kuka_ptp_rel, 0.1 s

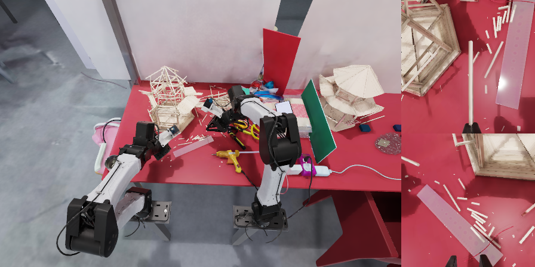R joints 16 107 77 -45 -42 -47, 350 -14 108, 2 70 -72, 93 -27 -24, 21. L joints -6 52 28 -23 11 43, 262 170 101, 64 -25 -72, -67 -65 -36, 3. Camera -196 -3 849, 57 3 -82, 6 -100 0

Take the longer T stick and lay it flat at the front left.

R: PTP_REL {A1 -0.27, A2 -0.53, A3 -2.46, A4 4.97, A5 1.02, A6 4.40}
R: GRIP(22.1)
L: PTP_REL {A1 0.79, A2 -0.73, A3 -0.75, A4 0.02, A5 -2.10, A6 -2.60}
L: GRIP(0.0)
